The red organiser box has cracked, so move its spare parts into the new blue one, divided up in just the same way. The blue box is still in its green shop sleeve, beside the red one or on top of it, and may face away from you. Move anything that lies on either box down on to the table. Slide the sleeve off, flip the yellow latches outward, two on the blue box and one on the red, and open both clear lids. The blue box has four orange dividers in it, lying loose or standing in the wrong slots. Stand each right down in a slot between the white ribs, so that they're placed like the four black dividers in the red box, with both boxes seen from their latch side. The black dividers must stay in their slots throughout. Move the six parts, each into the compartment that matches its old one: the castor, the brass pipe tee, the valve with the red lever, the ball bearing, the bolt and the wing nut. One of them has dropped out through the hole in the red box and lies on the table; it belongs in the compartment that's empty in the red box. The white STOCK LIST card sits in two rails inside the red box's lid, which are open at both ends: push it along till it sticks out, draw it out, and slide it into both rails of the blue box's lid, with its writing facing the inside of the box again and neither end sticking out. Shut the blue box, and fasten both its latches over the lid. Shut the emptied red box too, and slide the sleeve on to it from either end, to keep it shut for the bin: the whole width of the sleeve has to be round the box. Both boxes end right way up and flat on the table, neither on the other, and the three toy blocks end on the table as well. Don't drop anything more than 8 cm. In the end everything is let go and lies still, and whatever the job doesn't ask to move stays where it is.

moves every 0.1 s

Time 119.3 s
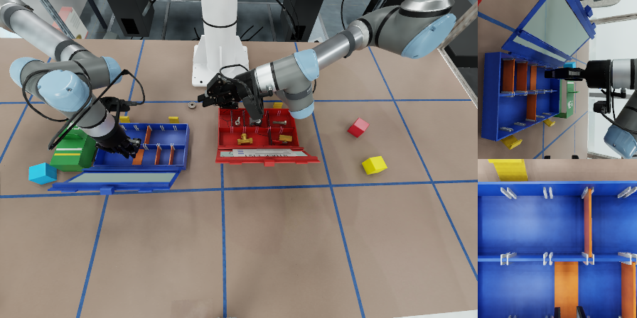C565 R418663325500600500600500503019 L480626355409542496458409498025

hold
hold
hold
R501504504500501500524
R501507508500501500524
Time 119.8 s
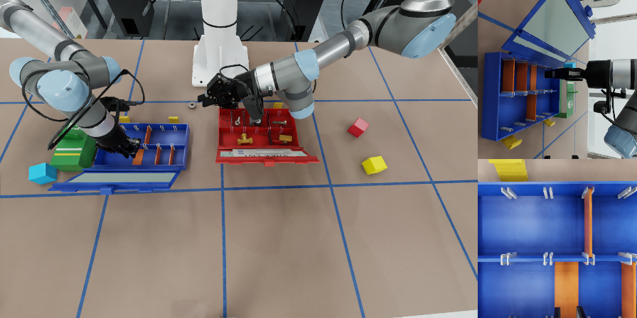C565 R418663325500600500600500503019 L480626355409542496458409498025

R501508509500501500524
R500512508500501500524
R500514505500501500511
R500515503
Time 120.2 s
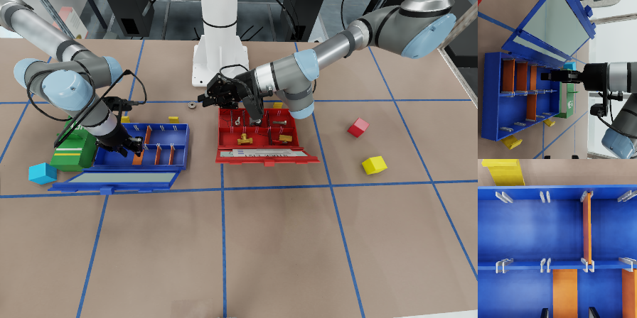C565 R418666327500600500600500502043 L480626355409542496458409498025

R499517502
R499516501
R499515501
R499514501
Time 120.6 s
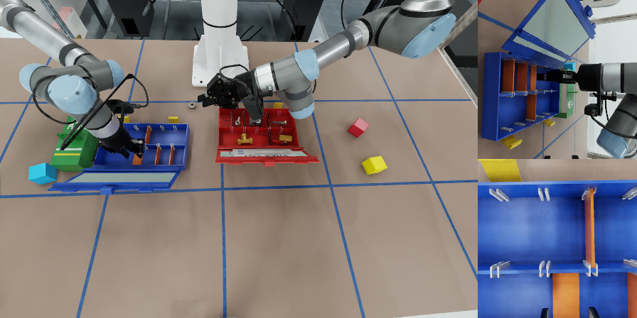C565 R418669327500600500600500501043 L480626355409542496458409498025

R499513501
R500512500
R500511500
R500510500
